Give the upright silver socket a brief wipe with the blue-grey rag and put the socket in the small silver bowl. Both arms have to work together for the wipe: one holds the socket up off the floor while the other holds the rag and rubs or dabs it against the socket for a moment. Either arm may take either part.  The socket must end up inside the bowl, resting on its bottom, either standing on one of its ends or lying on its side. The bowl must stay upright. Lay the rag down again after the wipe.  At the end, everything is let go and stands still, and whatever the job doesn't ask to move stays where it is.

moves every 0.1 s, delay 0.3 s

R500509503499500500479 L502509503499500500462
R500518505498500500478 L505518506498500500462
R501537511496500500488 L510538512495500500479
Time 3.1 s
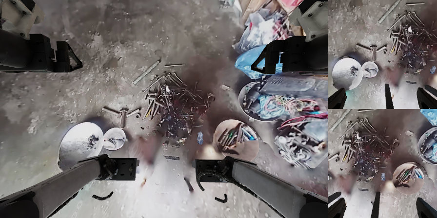C568 R568563307500588547600500501093 L428562307496587549600503503093

R501547515495499500500 L514549517495500500500
R501558519495499499500 L516560521495499500500
R502563522496499499500 L516565525496498501500
R502569524496499499500 L517569527497497501500
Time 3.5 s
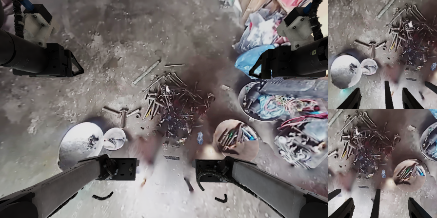C568 R568572307499591541600501501072 L431571308497590543600502501055

R503570524496500499500 L517571528496497501500
R503569523497500498500 L517572526497497501500
R503569521497500498500 L518571524497497501500
R503570517497500498500 L519573520497497500500
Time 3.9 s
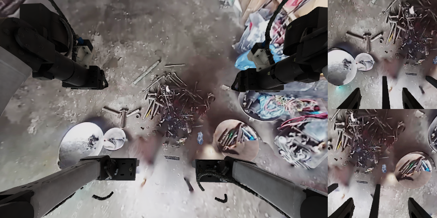C568 R567596310498595530600502502072 L437595312498595531600502499055

R504571515497500499500 L519573518497497500500
R503571512497500499500 L519575515497497500500
R503572510497500499500 L520575513496497500500
R503572507496500498500 L521575509496497500500
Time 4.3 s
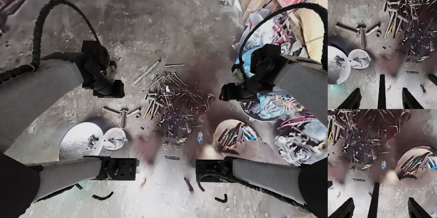C568 R568621312498598520600502503072 L444620315498598521600503498055

R503573504496499498500 L521576507496497500500
R502573501496499498500 L521576502496497500500
R502573498496499499500 L520577499495498500500
R502572495496499499500 L521577495495498500500
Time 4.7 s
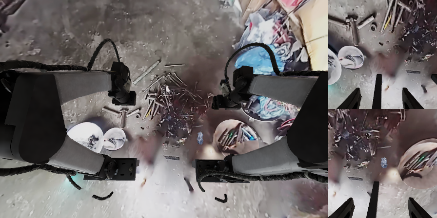C568 R568646310498600509600502503072 L450646316497599511600503498055

R502573492495498499500 L521577492494498499500
R502573488497498499500 L523575492497498499500
R503573486 L524574494501497498500
R504571486503499498500 L524573489503497498500
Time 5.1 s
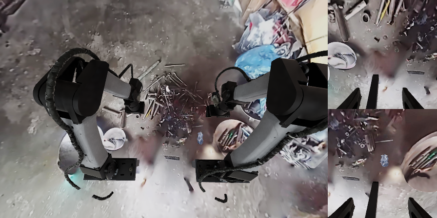C568 R568671307497600500600503503072 L456673312495600500600505498055

R504571484504499498500 L524574485503497498500
R505566483505500499500 L523570484503497498500
R505562484505500499500 L522566486504497497500
R506552491506500499500 L519555487503497497500
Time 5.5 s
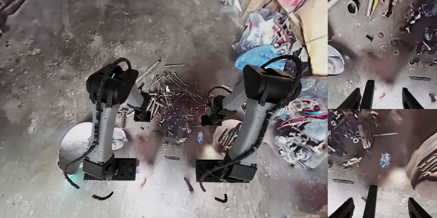C568 R567695299497600495600503504072 L462698306494600497600506497055

R505544494505499498500 L516547487503496497500
R505535495504499499500 L513537487501496498500
R503530492 L510532486500497499500
R503524491 L507526486
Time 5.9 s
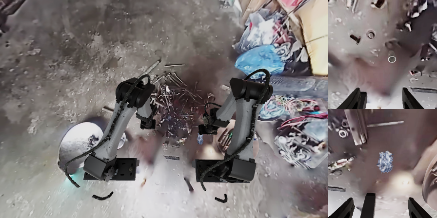C568 R568715291498600496600502503072 L468719300495600499600505497055

R501520487 L504522485
R500515488 L502517485498498500500
R500512489 L500514486497498500500
R500508492 L499509487497498500500
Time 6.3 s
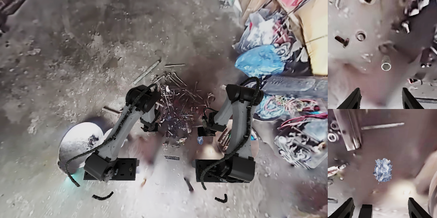C568 R569725290499600500600501504072 L472728298496600502600504498055

R500505493 L498506489497498501500
R499503492 L497504489497499501500
R499503491 L497504488497499501500
R498503491 L496504488496499501500
